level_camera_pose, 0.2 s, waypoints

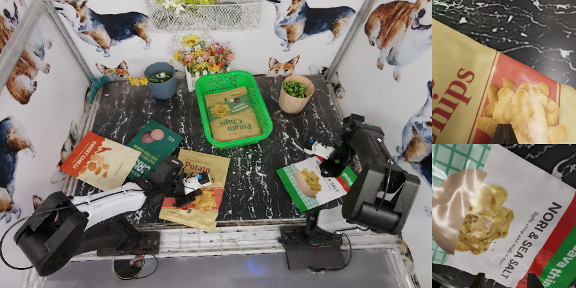R 400 790 357, 0 100 -1, 66 1 75, 39. L -60 826 288, 66 74 16, 24 -1 -97, 2. Camera 868, 0 86 51, 100 0 0
R600697339500600499566501575039 L485707322566574516524499403002

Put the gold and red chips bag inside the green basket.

R600697339499600499566502575040 L486704323568572516523500403002
